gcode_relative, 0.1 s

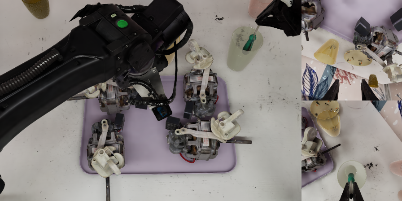R 463 -257 195, 32 52 -79, 88 -48 4, 5. L 346 25 183, 45 1 -89, -41 89 -20, 32. Camera -2 1 728, 44 -1 -90, -1 -100 0

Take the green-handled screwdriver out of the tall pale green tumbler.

T1 G91 G1 X-2.7 Y1.6 Z14.7 A0.0 B-0.4 C-2.1 S0.0
T2 G91 G1 X2.0 Y-2.3 Z4.0 A-2.5 B2.7 C1.0 S32.3
